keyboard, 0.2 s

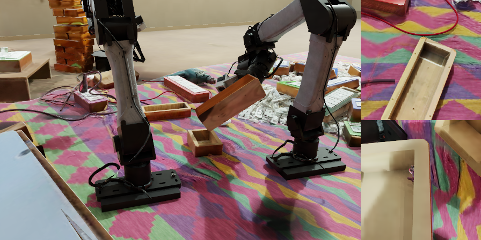R 158 314 864, -54 59 -60, 51 80 32, 11. L -143 233 1111, 62 67 41, 61 -8 -79, 39. Camera 462, 0 38 92, 100 0 0

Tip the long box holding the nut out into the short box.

R> x11
